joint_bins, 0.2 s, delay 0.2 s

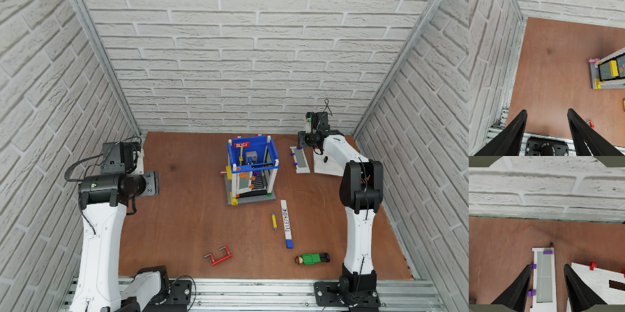R joints 5 133 112 -28 2 1, 611 -260 107, 66 2 -75, 4 -100 1, 48. L joints 8 63 79 -73 0 0, 248 338 292, 55 7 -83, 14 -99 0, 58. Camera -121 68 897, 62 0 -78, 1 -100 1

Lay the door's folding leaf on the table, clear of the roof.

128 130 129 128 129 129 137 128 128 128 128 128 128 168
